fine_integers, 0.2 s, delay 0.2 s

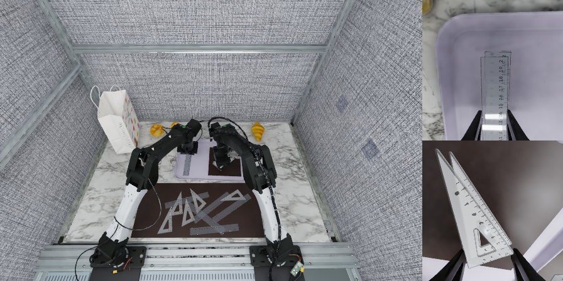R 412 -100 32, -2 6 -100, -97 -24 0, 54. L 491 68 24, 28 5 -96, -6 -100 -7, 27. Camera -126 -52 876, 64 0 -77, -1 -100 0
41193,-10027,3155,-24425,19159,827,5440,49088,6773,2441,-30522,1045,-4273,2702

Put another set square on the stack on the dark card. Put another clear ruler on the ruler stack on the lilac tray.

41095,-10097,3263,-24448,19210,898,4237,49459,6545,3565,-30634,1142,-4701,1618
